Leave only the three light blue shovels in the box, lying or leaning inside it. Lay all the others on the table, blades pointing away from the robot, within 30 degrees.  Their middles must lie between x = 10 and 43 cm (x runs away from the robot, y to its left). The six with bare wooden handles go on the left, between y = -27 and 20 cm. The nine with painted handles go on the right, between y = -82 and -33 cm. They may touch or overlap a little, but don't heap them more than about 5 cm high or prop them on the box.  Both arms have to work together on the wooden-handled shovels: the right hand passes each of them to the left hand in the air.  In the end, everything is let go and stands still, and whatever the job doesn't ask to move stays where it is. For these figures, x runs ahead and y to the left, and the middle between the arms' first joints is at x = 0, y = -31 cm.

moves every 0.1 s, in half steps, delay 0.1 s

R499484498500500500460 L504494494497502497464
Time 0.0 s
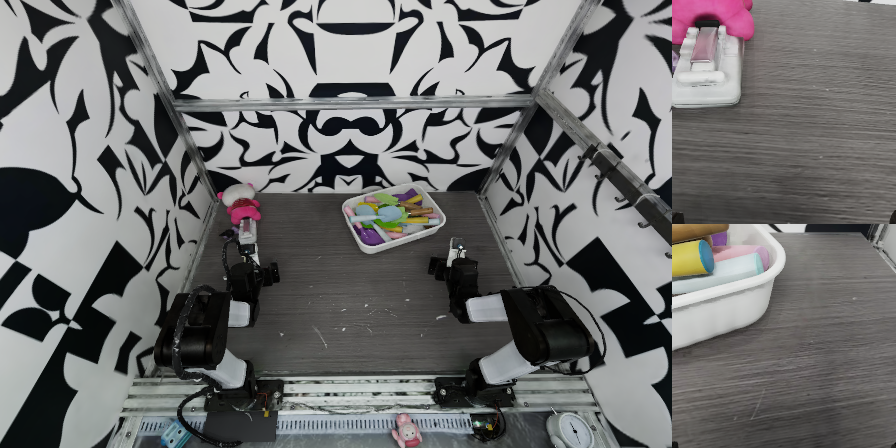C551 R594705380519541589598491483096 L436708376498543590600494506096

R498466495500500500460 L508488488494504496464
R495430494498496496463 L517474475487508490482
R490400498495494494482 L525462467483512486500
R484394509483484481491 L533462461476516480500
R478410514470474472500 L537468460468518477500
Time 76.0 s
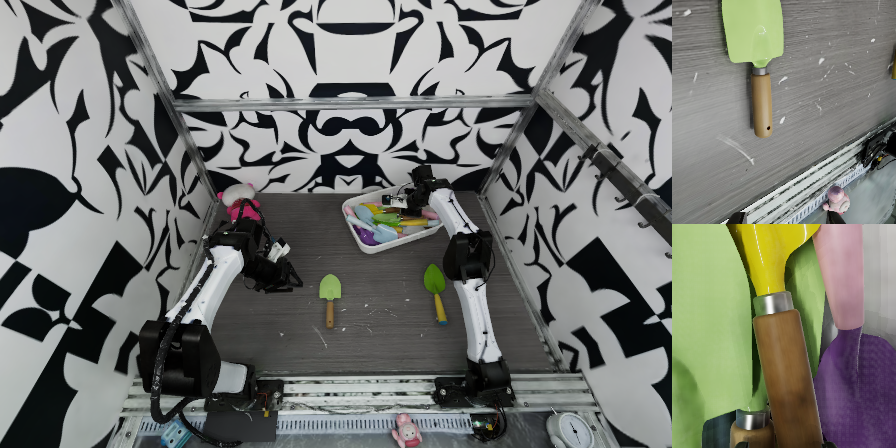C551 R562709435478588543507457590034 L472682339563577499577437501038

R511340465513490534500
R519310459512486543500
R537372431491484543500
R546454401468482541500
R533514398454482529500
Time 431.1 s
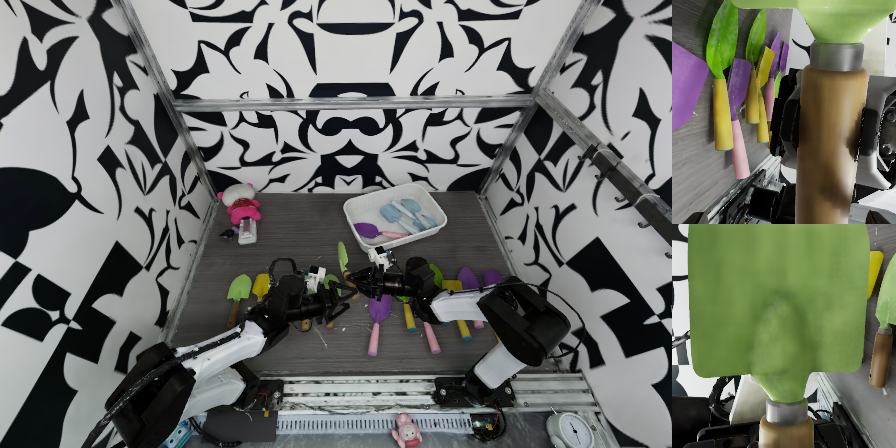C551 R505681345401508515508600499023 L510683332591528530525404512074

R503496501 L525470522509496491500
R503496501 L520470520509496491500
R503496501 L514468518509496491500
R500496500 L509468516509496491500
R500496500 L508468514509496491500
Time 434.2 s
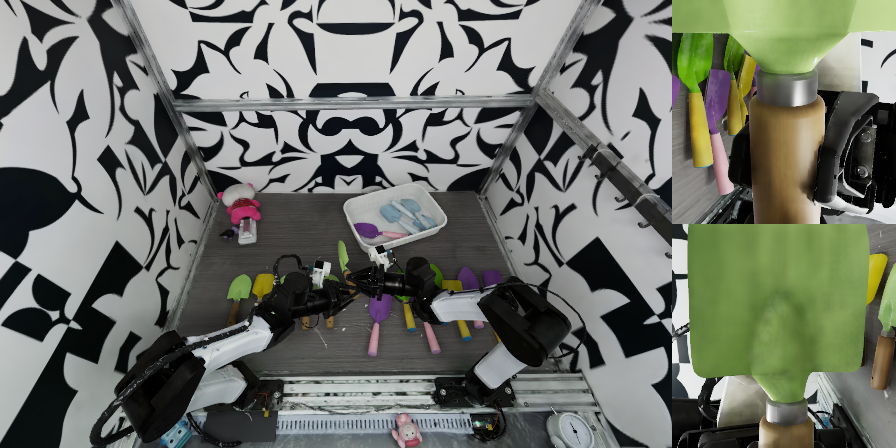C551 R506680345401507515508600501023 L514680335592523532521403508023

L497506497
L497506497
L497506497
L497506497
L497506497
L497508497
L497506497
L497506497
L497506497
L497506497
L497506497
L497506497
L498506496
L499506498
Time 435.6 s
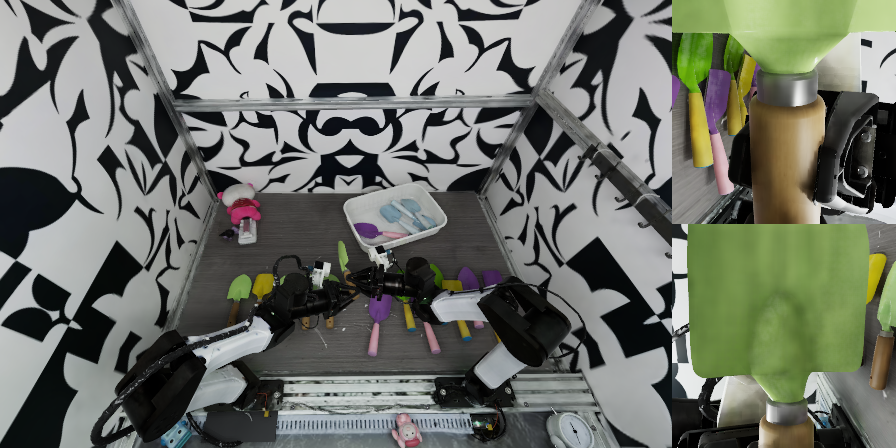C551 R505681344401508515508600502023 L514680334592522533521402508023

L499504498
L499504498
R500498500500500500518 L499504498
R500498500500500500518 L499504498
R500498500500500500515 L497504499
hold
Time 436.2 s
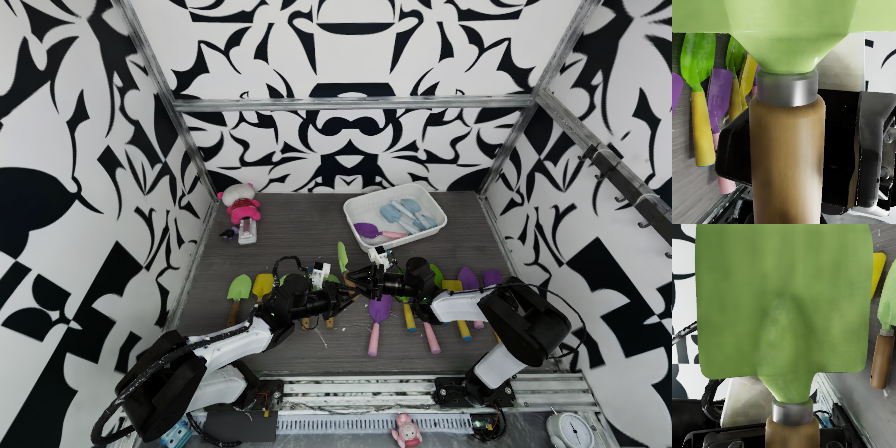C551 R505681344401508515508600501039 L514681334592523532521403509023

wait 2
R522500499
R545498498
R574500513508500492500 L478496495
R588504524512498484500 L457492491
R574514537521494473500 L422494487501500506490
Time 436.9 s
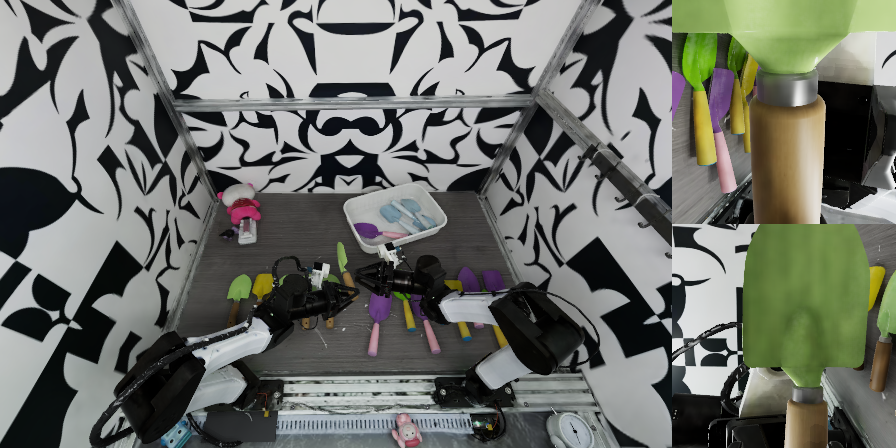C551 R514677348402507519508600504039 L512681334592523533521403509023

R550522539526490464500 L400498483499504512490
R526522548531486458500 L401514479495508522490
R518526551535484451500 L412528474489512529490
R520532555537482446500 L425536470485516535490
R526546558537482440500 L430524470487518534490
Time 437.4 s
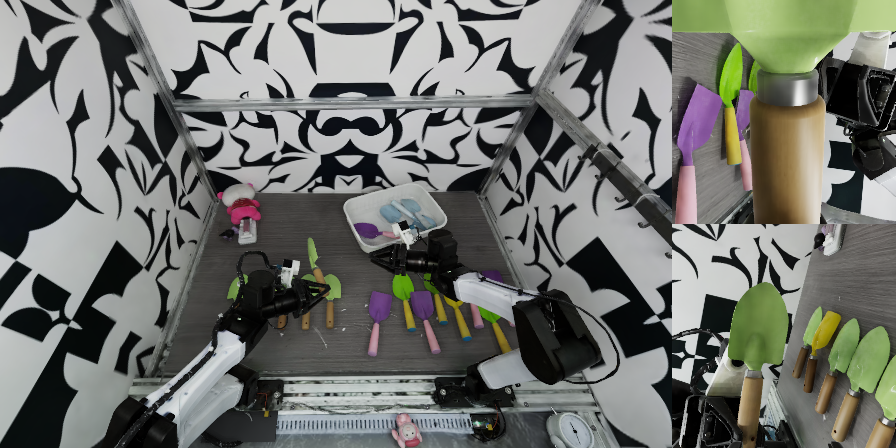C551 R523674360405521522526592528039 L492679336587529539528404508023

R532564558536480434500 L430514470490518533490
R540572556536478429500 L430514466490518533490
R546570554538474428500 L425518464489520535490
R549566551537470426500 L421520461487520539490
R552564549535466425500 L402520458486522548490
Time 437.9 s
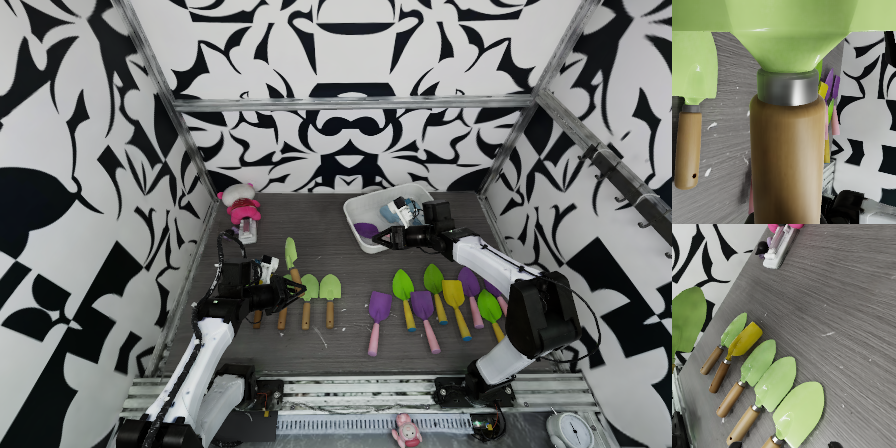C551 R528675377415546525551564558039 L475681336578550537550414512022

R553564546533464426500 L389518453485524555490
R560564546528460426500 L367520452482526567490
R563566544524456426500 L356524446478528573490
R568564549519454426500 L347526441473532578490
R570564548518450426500 L342528441469532577490
